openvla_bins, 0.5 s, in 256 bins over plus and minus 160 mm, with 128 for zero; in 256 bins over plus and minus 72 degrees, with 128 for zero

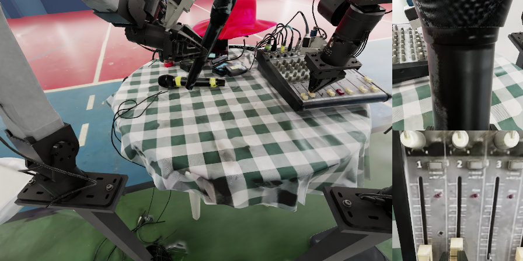R 318 -115 485, 3 57 82, 99 -11 4, 7. L 19 -205 450, 96 27 -2, -20 66 -72, 36. Camera 338, -5 -73 -68

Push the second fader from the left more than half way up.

126 115 143 128 128 128 17 128 128 129 128 128 128 0
